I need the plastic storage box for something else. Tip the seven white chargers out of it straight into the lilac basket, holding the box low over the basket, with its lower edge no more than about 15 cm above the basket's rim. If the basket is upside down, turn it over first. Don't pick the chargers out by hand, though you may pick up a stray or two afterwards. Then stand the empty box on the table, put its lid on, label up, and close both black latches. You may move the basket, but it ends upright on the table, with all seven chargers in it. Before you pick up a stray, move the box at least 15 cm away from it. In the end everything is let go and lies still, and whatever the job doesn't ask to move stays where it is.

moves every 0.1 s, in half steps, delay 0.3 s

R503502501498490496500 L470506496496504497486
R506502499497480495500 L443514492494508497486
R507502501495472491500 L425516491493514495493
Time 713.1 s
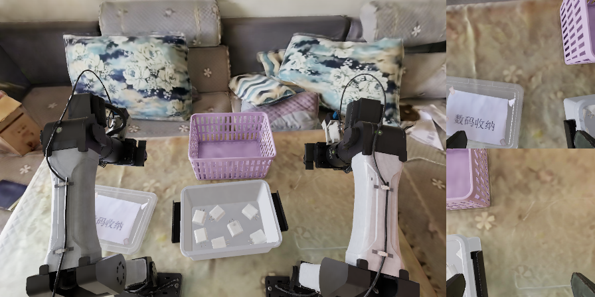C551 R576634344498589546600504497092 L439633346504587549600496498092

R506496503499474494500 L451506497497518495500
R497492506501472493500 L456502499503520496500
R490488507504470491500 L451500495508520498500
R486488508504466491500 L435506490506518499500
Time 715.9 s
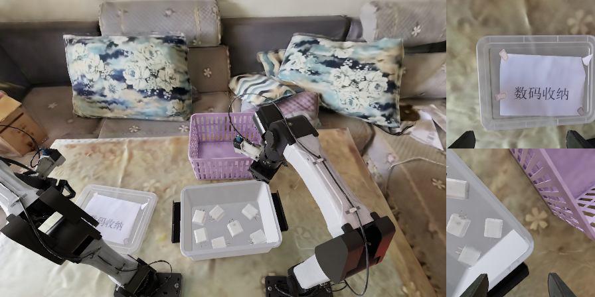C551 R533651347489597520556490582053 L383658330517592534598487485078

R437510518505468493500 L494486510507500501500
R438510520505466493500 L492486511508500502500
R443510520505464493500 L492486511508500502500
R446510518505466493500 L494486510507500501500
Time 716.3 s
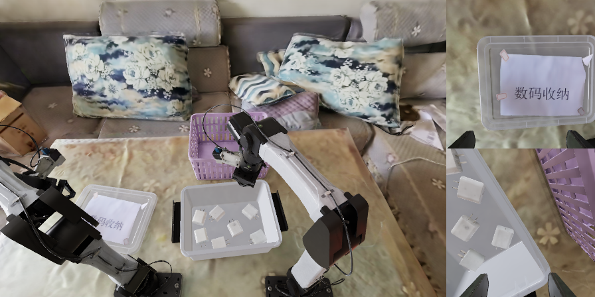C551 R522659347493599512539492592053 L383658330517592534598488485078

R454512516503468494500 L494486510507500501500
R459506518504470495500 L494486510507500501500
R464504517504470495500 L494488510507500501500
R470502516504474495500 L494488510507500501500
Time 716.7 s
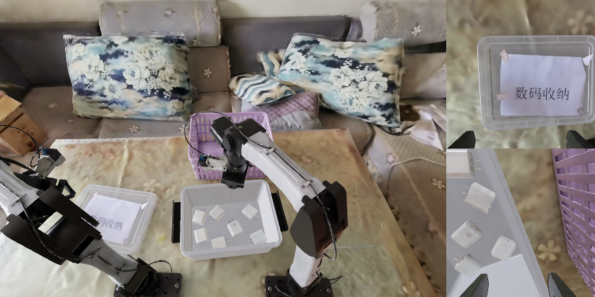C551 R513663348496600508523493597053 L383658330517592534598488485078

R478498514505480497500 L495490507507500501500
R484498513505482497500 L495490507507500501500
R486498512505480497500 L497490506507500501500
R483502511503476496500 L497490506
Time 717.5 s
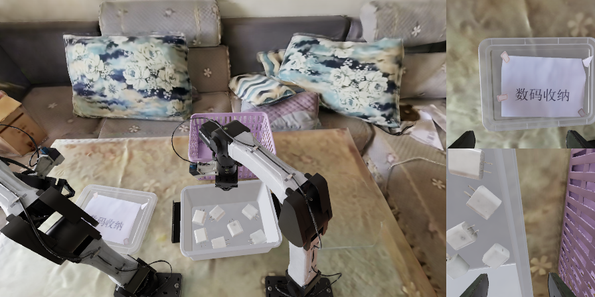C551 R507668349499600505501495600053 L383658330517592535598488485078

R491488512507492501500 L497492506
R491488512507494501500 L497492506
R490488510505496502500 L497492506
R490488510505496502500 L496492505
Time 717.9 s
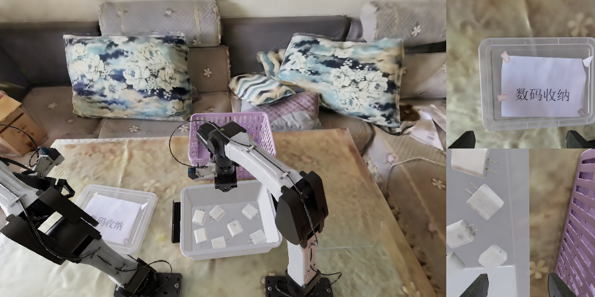C551 R506670349500600504494496600053 L383658330517592535598488485078

R490488510505496502500 L496492505
R490488510505496502500 L496492505
R490488510505496502500 L496492505
R490488510505496502500 L496492505
R493492508 L497496504
R497498504
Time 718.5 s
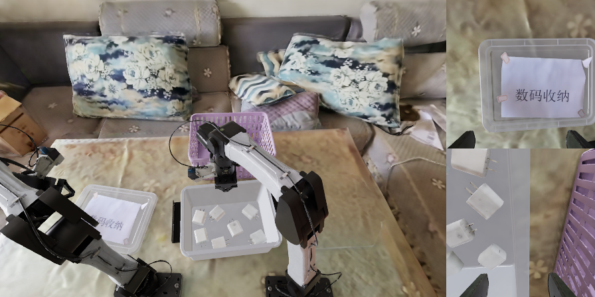C551 R506670349501600504493496600053 L383657331517592536598488484078

hold
hold
R500530500495500498500
R501560497489500497500
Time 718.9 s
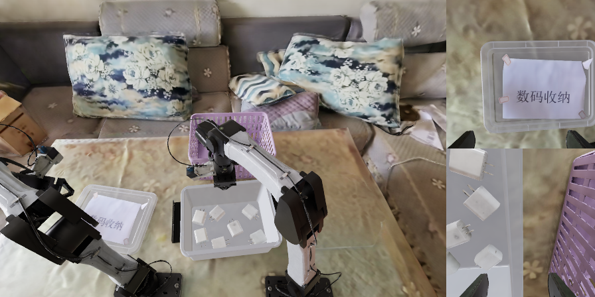C551 R505668350499600506491494599053 L383657331517591537598488484078

R502560495489500497500
R509576488484500495500
R508582489485502497500
R507566487486502499500
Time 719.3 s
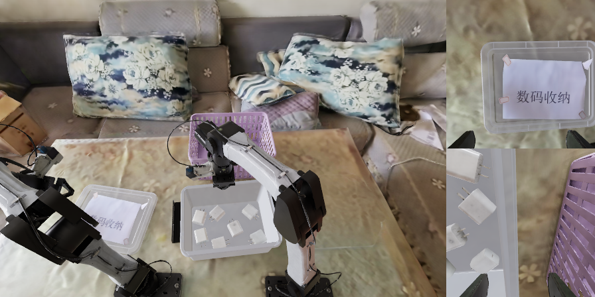C551 R504671351500600506491494599053 L383657331517591538598489484078

R508546485486502499460
R506522490490502503460
R505514493493502504470
R506512494495502503487
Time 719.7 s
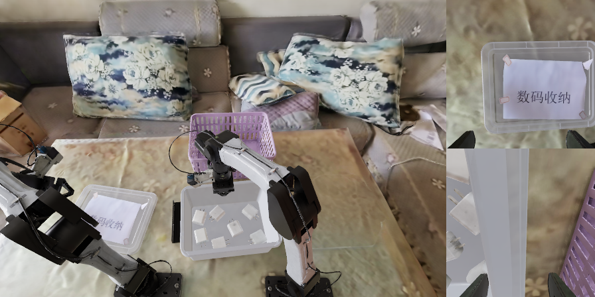C551 R504681351503600502490499599042 L383657331517591538598489484078

R507512496496502502488
R507512496496502502488
R507512496496502502488
R508464493511504503490
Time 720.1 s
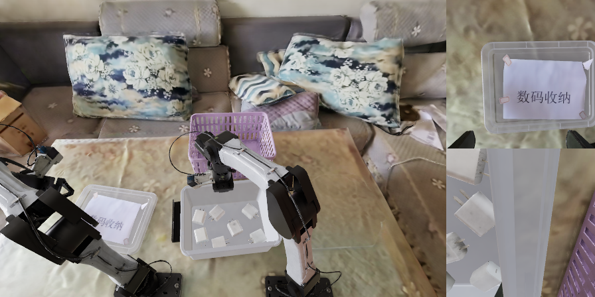C551 R504682350502600500490500599013 L383657331517591538598489484078

R507414492525504504490
R510366493540506506490
R507332501552508508490
R506312519562508509491
R511350517545510512491
R511346508544510515491
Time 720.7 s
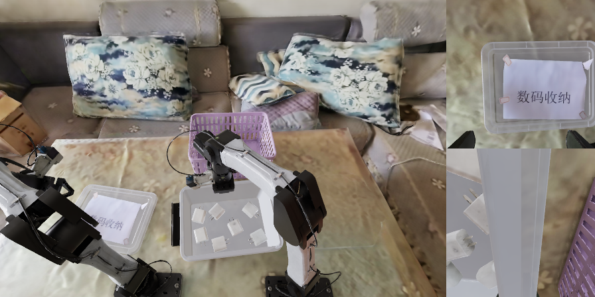C551 R504674347502600506489494599011 L383657331517591538598489484078

R510338506545508516491
R508314507553508517491
R511344508546508518491
R515344510550508521491
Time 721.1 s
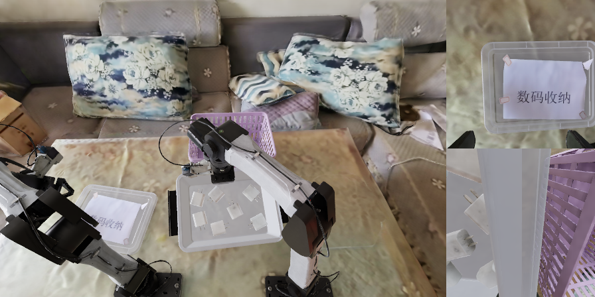C551 R504655350503596527490474596010 L383657331517591538598489484078

R520342512553506519491
R521320518561506519491
R523350517551506518491
R529350516552506515491
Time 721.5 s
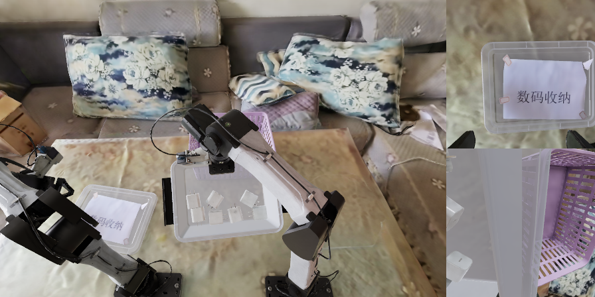C551 R503637351499590544491456589010 L383657331517591538598489484078

R530354522554504512491
R529330532563502516491
R531324545568508513491
R537328551569512510491
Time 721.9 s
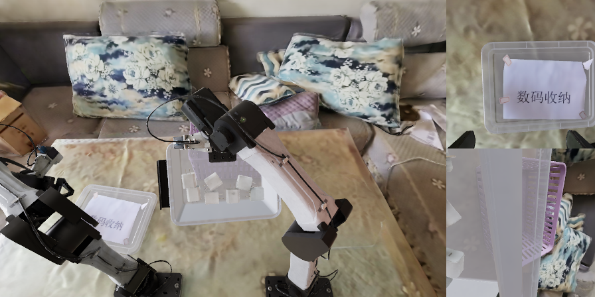C551 R503618354493578562495438578010 L383657331517591538598489484078

R543338563567516507491
R549344569566518505491
R565350585566522505491
R569382556549522503491
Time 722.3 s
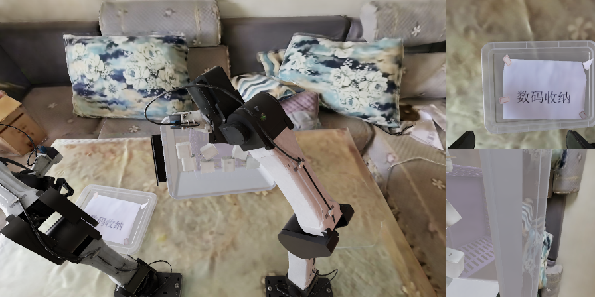C551 R501598360487557581497418557010 L383657331517591538598489484078

R575390559547522502491
R569416560541520500491
R562418576548516508491
R563434566541514508491
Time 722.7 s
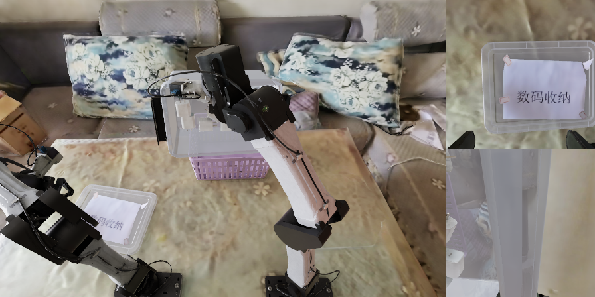C551 R503583374489534593502406534010 L383657331517591538598489484078

R567442548537508505491
R568424536542504511491
R563416520542502514491
R552414474551498513491
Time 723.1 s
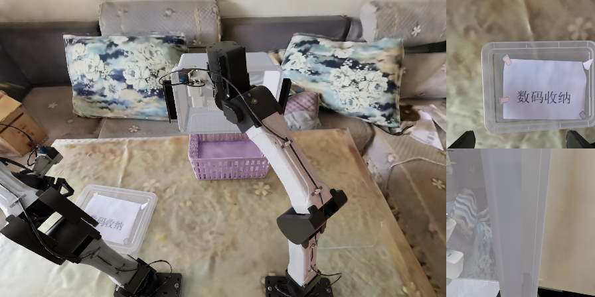C551 R507584393497520598502402520011 L383657331517591538598489484078

R541406437562498514491
R537402409569496515491
R541384407557496512491
R540368414542496511491
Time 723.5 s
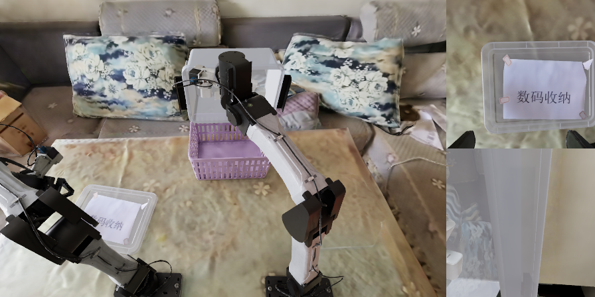C551 R510591405499506600502400506011 L383657331517591538598489484078

R540362423534498513491
R539356426535498518491
R540356428534496520491
R539358429534496520491
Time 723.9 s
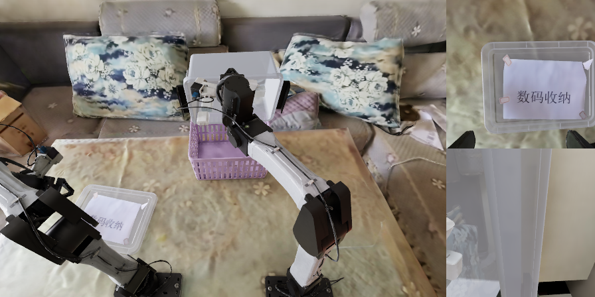C551 R510595402498494600499400494011 L383657331517591538598489484078

R538362432534496520491
R536366432534496520491
R536366432534496520491
R536368432533496519491
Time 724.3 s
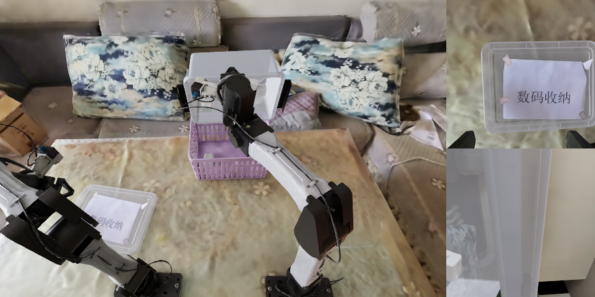C551 R511594401498493600499400493011 L383657331517591538598489484078

R535372435530496518491
R534374436530496518491
R534376436530496518491
R500500500500500500491
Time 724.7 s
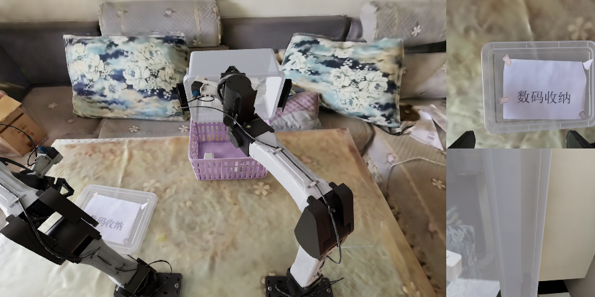C551 R511593401498492600500400492011 L383657331517591538598489484078

hold
R501490497
R507462487511498508491
R513432474517498511491
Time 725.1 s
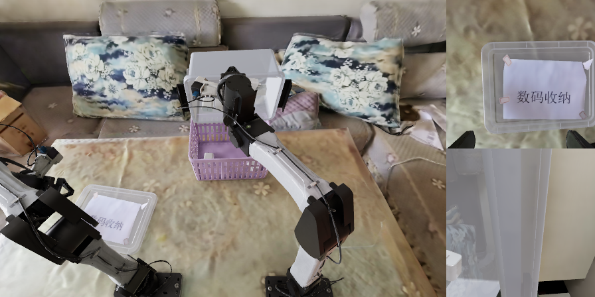C551 R511595401498494600498400494011 L383657331517591538598489484078

R515422474520498512491
R515424474520498512491
R515424474518498513491
R515428474517498511491
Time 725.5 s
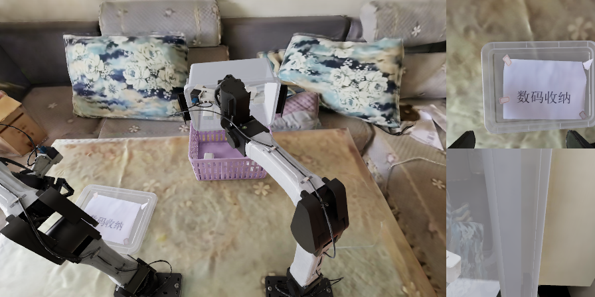C551 R509602404498500600495400500011 L383657331517591538598489484078

R515428474517498511491
R515428474517498511491
R513432452534496511491
R509434429549494514491
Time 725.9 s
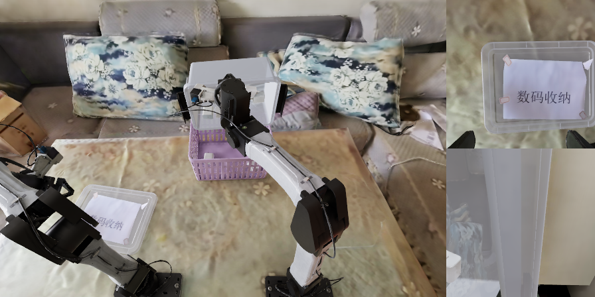C551 R509601404498499600496400499011 L383657331517591538598489484078

R509440408557494512491
R510434397558492510491
R515426394559494509491
R518422395561494508491
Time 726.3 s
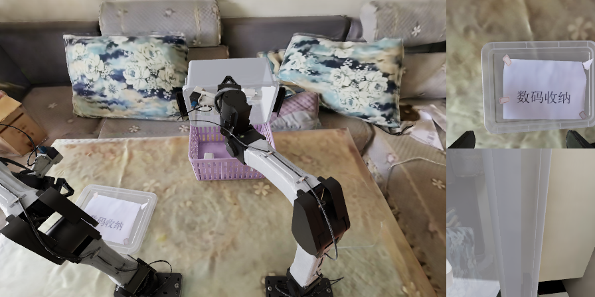C551 R509602402497488599500401488011 L383657331517591538598489484078

R517426397557494505491
R509440404552492504491
R502460412540490499491
R496480425531492494491
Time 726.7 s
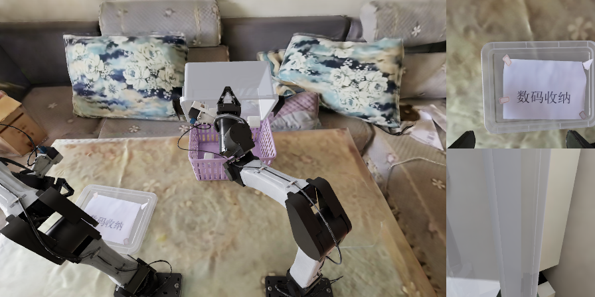C551 R508603389498458591505409459011 L383657331517591538598489484078

R497488428513492491491
R505478426502492492491
R521454418486492496491
R541426407479496503491
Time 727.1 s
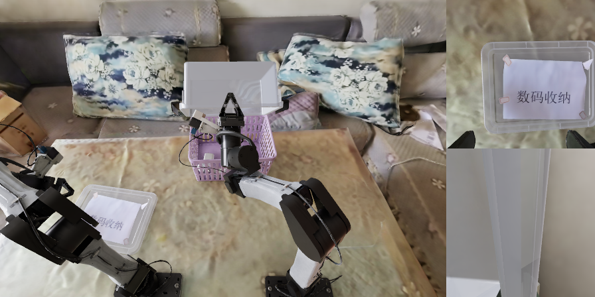C551 R510600378499442582509419443011 L383657331517591538598489484078

R558416402473498510491
R566422407473500517491
R562444421468502517491
R553454435465504519491
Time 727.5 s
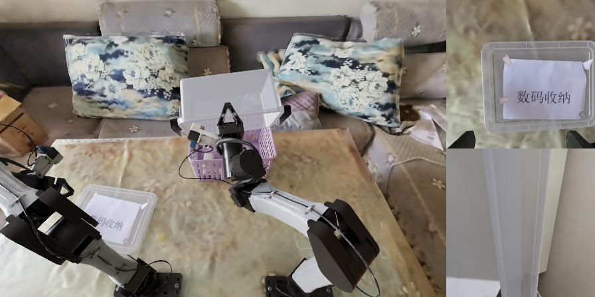C551 R508602371490456589499410456011 L383657331517591538598489484078

R550450441467504523491
R553438444471506530491
R554442448473508533491
R552452453473510533491
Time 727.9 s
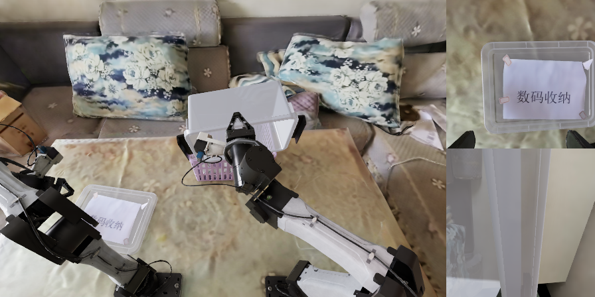C551 R514601358489487599490401486011 L383657331517591538598489484078

R544470460469510531491
R539482467466510530491
R532494476466512530491
R521508484465512528491
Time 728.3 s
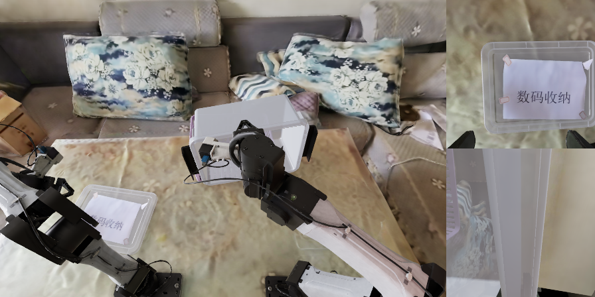C551 R519601352492514599489401513011 L383657331517591538598489484078

R513526491462510526491
R511534496461510524491
R511542499460510522491
R509548500459510518491
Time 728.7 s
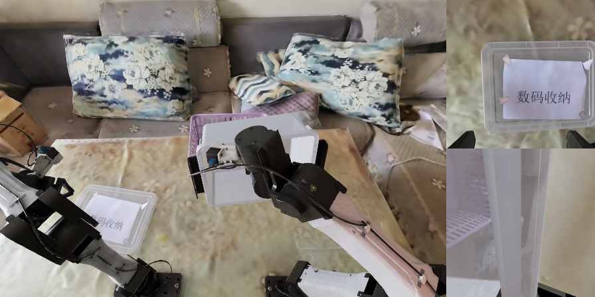C551 R523605347495538592490408538011 L383657331517591538598489484078

R506558503458508516491
R505566504457508512491
R503572505457506512491
R502576504456506511491
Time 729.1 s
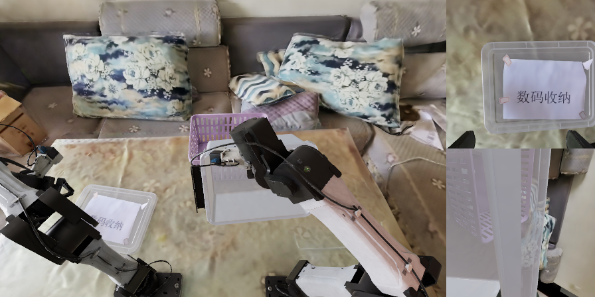C551 R525615346498559581493419559011 L383657331517591538598489484078

R499552503469504510491
R499558503468504508491
R502566504465504507491
R505568502466504505491
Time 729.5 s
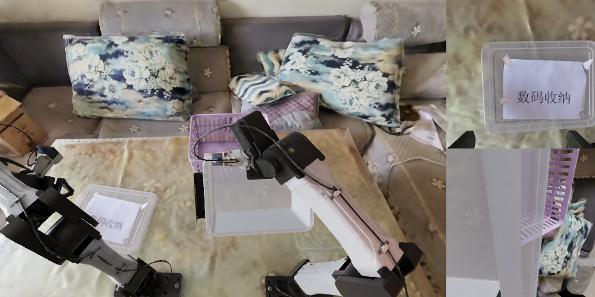C551 R527630348500579561496439579011 L383657331517591538598489484078

R503580501462502502491
R504590498460502501491
R505592497459502500491
R507598496458500498491
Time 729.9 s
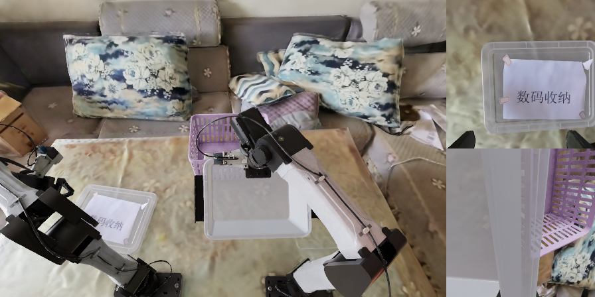C551 R527638350499587549499451587011 L383657331517591538598489484078

R506596494458500498491
R505594493459500500491
R506570490467500502491
R505560488471500502491
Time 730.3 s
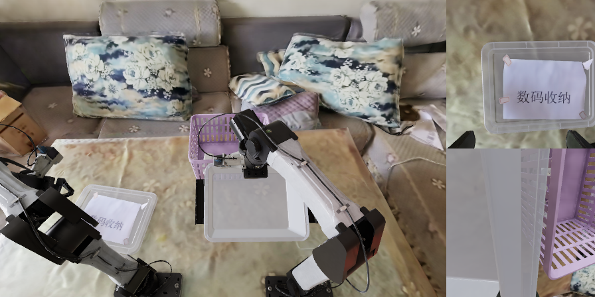C551 R527651353501594533500467594011 L383657331517591538598489484078

R505552488474500503491
R505554488474500503491
R505552488476502502491
R506546485478502501491
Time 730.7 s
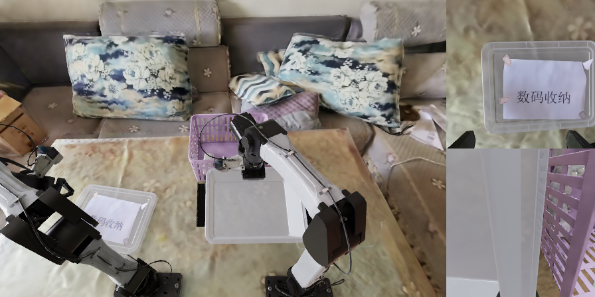C551 R527661354502598520499480598011 L383657331517591538598489484078

R506540485480502502491
R506538485480502502491
R508536485480502502491
R506536485480502502491
